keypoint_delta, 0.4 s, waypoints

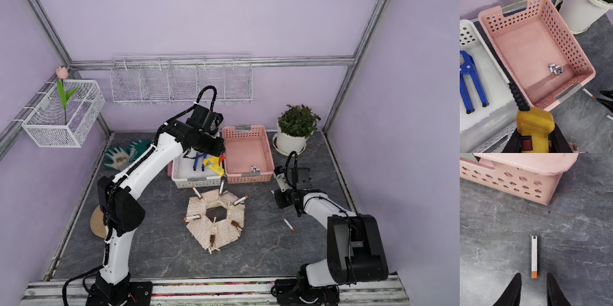R 197 832 472, -23 83 51, 92 1 39, 28. L -41 656 570, 42 80 43, 86 -21 -46, 29. Camera 874, 0 77 64, 100 0 0

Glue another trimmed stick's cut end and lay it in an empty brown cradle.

R500518499495500498503500502 L500500500475506513525494487
